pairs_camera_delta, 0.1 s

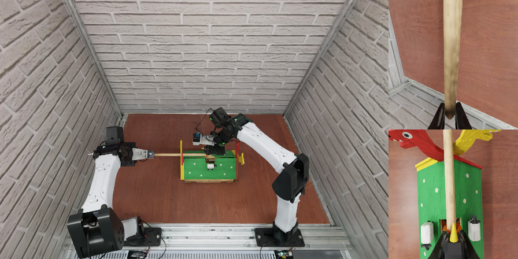R 65 103 819, -44 54 72, 3 -79 61, 17. L -278 120 825, 6 16 98, 0 99 -16, 11. Camera 903, 0 -63 -78

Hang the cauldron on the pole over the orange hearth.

R: rotation rx=+0.0 ry=+0.0 rz=+0.0 grip=-17 | L: position x=+24 y=+2 z=+2 rotation rx=-0.3 ry=+0.2 rz=-0.7 grip=-11
